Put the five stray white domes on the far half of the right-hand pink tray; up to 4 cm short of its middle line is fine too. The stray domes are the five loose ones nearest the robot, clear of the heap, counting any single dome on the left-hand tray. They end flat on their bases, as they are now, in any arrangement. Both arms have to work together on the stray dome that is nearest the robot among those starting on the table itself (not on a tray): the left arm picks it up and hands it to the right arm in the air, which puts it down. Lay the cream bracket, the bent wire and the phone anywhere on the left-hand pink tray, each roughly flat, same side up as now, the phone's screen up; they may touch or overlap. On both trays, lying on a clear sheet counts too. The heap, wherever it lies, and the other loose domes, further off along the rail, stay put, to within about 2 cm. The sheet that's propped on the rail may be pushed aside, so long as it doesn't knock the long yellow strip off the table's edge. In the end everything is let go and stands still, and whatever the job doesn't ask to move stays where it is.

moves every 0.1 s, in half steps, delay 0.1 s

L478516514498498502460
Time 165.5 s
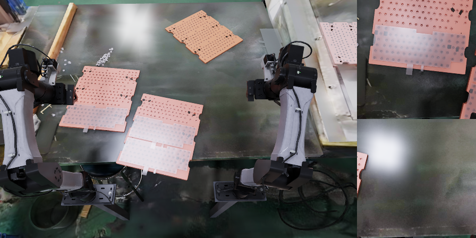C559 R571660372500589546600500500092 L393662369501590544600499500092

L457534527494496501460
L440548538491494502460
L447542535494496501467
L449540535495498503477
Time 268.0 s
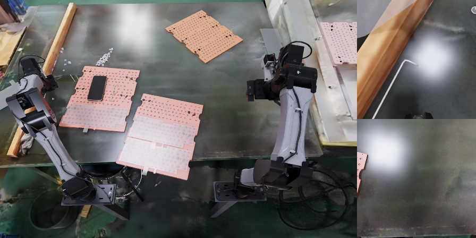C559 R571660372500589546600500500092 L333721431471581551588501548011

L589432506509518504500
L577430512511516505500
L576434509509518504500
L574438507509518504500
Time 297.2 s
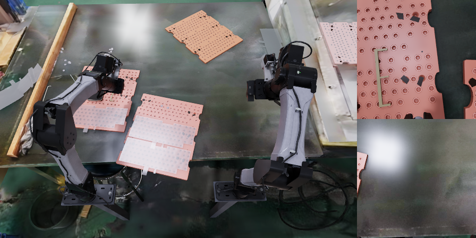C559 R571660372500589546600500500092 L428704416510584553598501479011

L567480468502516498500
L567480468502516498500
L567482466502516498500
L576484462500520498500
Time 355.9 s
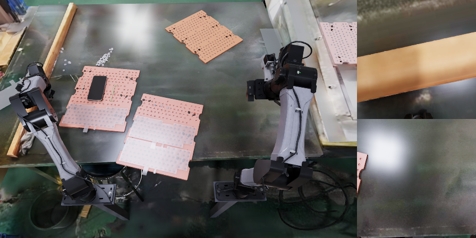C559 R571660372500589546600500500092 L325731410451586510521501598011

L480370524528498523500
L481370522526496522500
L481396520522496521500
L481420518516496518500
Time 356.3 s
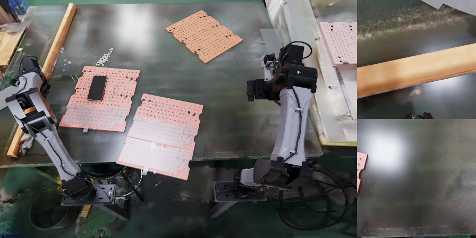C559 R571660372500589546600500500092 L324720412448584516521494598011

L481430518516496518500
L481434518516496518500
L481432520516496518500
L479432520516496518500
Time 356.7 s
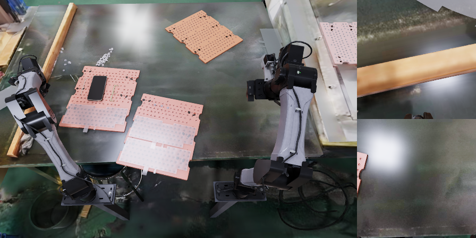C559 R571660372500589546600500500092 L324719411448584516521494598011

L479432520516496518500
L479432520516496518500
L479432520516496518500
L479432520516496518500
L479436518516496518500
L481444518514496518500
L484462515509496514500
L487480511506496512500
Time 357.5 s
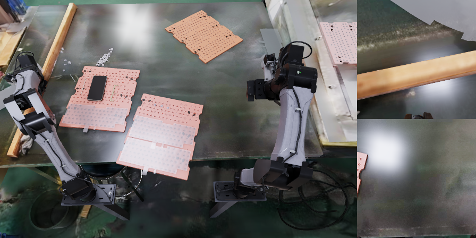C559 R571660372500589546600500500092 L324713412445581520521490597011

L488486509504498509500
L488488509504498509500
L488488509504498509500
L488488509504496509500
L488488509504496509500
L488488509504496509500
L490488510502498509500
L490488510503498507500
L490488510505498507500
L490490508503498507500
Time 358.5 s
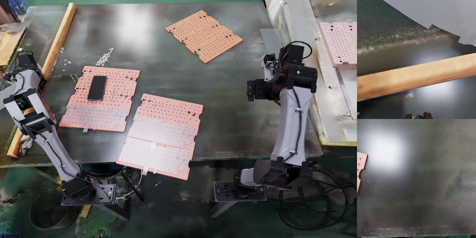C559 R571660372500589546600500500092 L323712413444580521521490597011

L490494506503498507500
L490494506503498507500
L520490511501508506500
L550488514500518508500
L576486515500528508500
L588484518500536508500
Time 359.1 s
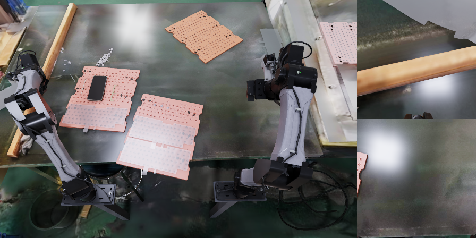C559 R571660372500589546600500500092 L328711413445580522525490596011

L585484522500536508500
L581488523501538506500
L581494521499538504500
L586498520500538502500
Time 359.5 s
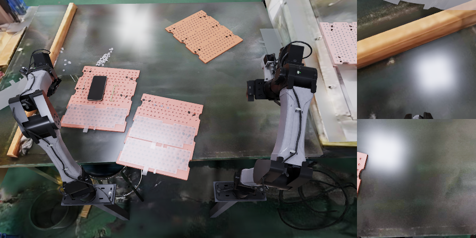C559 R571660372500589546600500500092 L342707415447579531542492590011

L588498520500538502500
L590496521500540502500
L592496521500540502500
L590498519500540502500
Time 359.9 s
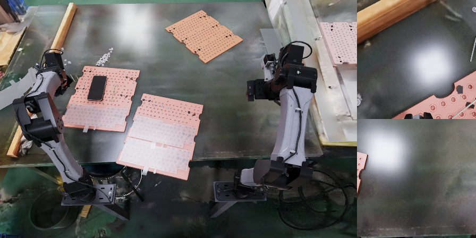C559 R571660372500589546600500500092 L357706417454580539558494581011

L590498519500538502500
L592498519500540502500
L590498519500538502500
L593500515498540502500
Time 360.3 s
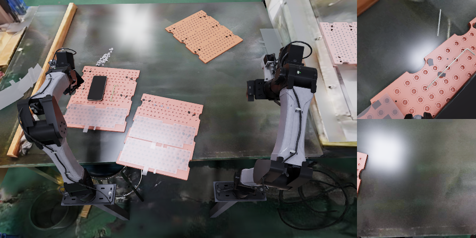C559 R571660372500589546600500500092 L371704419461580546572495569011

L593500513498540502500
L592502511498538502500
L592506503498540502500
L593510497495542503500
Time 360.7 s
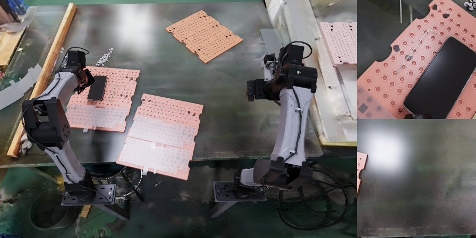C559 R571660372500589546600500500092 L386702421470580552584496554011

L585512495496538501500
L586512493498540502500
L587516487496542501500
L579518485498538502500
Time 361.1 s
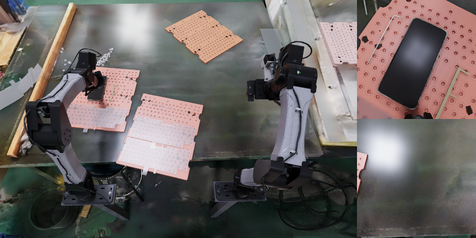C559 R571660372500589546600500500092 L400702419480581555593498537011

L583514486498540502500
L588514485500542500500
L581514488500540500500
L585514487500540500500
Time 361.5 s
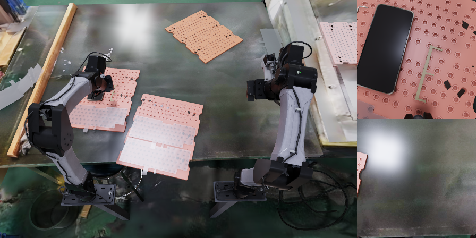C559 R571660372500589546600500500092 L412703416489582556598500519011

L589514486500542500500
L583514486500538500500
L586514485500540500500
L588514483500542500500
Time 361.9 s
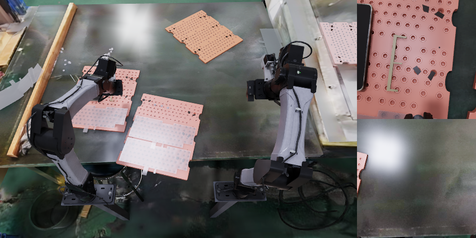C559 R571660372500589546600500500092 L425704413499583555600501501011

L582514484498540498500
L586514483498542498500
L588516481498542498500
L584518484498538500500
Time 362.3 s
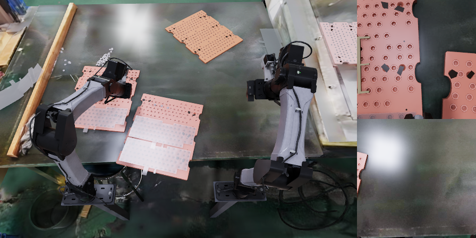C559 R571660372500589546600500500092 L437705409509584554598501482011

L585528487498540500500
L586538491496542499500
L574562507496532499500
L565586521496524499500
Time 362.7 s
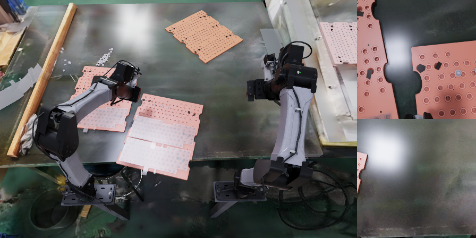C559 R571660372500589546600500500092 L449705406518584551594501465011

L550598532498514498500
L539592534500510498500
L529570525501508496500
L525566518500508498500
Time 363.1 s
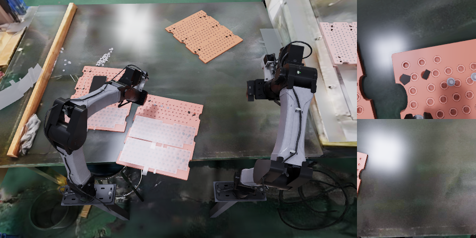C559 R571660372500589546600500500092 L455715409520585549591501460011

L522566513498508498500
L520574511496506499500
L519578506494506501500
L518574502494506501500
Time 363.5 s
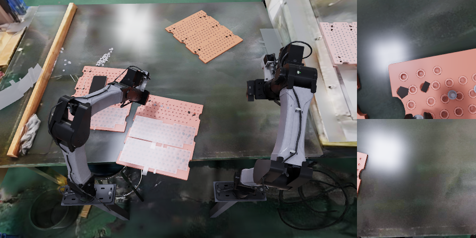C559 R571660372500589546600500500092 L456718412522583551591501459011

L515564499494506501500
L514560501494506501500
L512564501494504501500
L514568501494504501500
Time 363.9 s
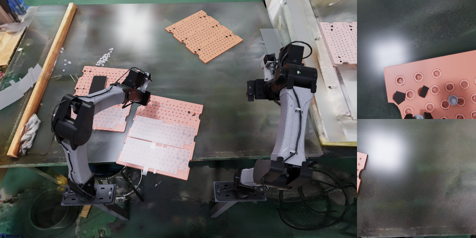C559 R571660372500589546600500500092 L457720412522583550591501459011

L514568501494504501500
L513560499494504501500
L511556498494504501500
L509550498494504501500
